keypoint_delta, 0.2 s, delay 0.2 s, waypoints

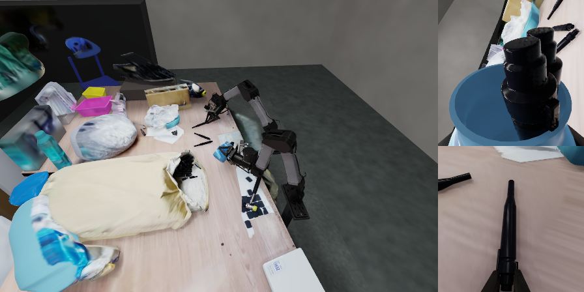R -87 941 1278, -67 57 -47, -56 2 83, 15. L 28 844 855, -79 4 61, 29 91 31, 83. Camera 954, 0 68 73, 100 0 0

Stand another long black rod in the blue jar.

R498478499493507517510506492 L499500499490463489514538515
